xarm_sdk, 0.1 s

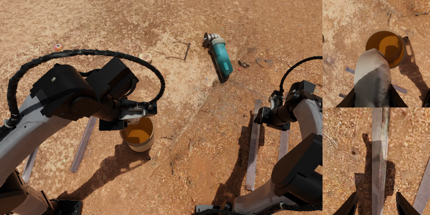R 341 -496 79, 15 -2 -99, -27 -96 -2, 58. L 272 37 273, 24 -14 -96, -97 -6 -24, 41. Camera 66 -82 759, 44 1 -90, 3 -100 0
right.set_servo_cartesian([341.0, -496.3, 78.8, -178.8, -8.6, -15.8])
right.set_gripper_position(528)
left.set_servo_cartesian([272.4, 37.0, 272.6, -166.1, -8.4, -88.3])
left.set_gripper_position(372)

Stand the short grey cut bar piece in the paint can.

right.set_servo_cartesian([311.6, -491.9, 67.2, -179.8, -1.1, -16.9])
right.set_gripper_position(527)
left.set_servo_cartesian([258.2, 33.9, 284.5, -168.6, -11.9, -91.1])
left.set_gripper_position(181)
